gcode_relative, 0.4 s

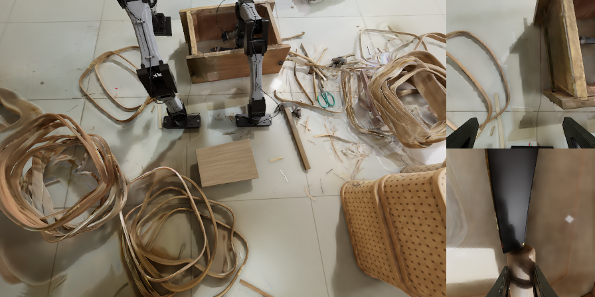R 493 -151 38, 5 -2 -100, 100 1 5, 25. L 274 243 319, 47 1 -88, 1 -100 0, 92. Camera -414 5 898, 28 -3 -96, -4 -100 2

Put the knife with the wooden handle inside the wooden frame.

T1 G91 G1 X0.0 Y0.1 Z-10.6 A0.0 B0.0 C0.0 S0.0
